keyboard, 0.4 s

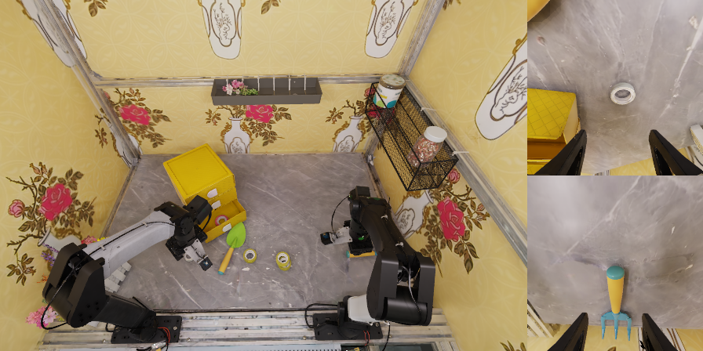R 298 801 360, 13 99 0, -3 0 100, 51. L -268 799 358, -17 98 13, -72 -3 -70, 63. Camera 885, -1 76 65, 100 2 0

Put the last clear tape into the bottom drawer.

R> x1 L> a10 f9 k1 q1 x1
